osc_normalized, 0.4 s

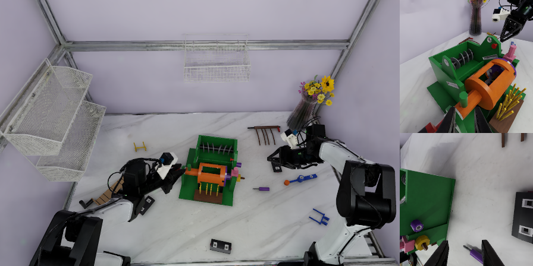R 384 -250 98, 32 63 -70, 7 -76 -65, 37. L 322 118 148, 57 -78 -26, -81 -59 -3, 23. Camera -116 60 878, 64 -2 -77, -2 -100 0

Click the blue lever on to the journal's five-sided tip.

[0.001, -0.168, -0.032, -0.045, 0.304, -0.313, 0.21, 0.000, 0.000, 0.000, 0.000, 0.000, 0.000, 0.50]
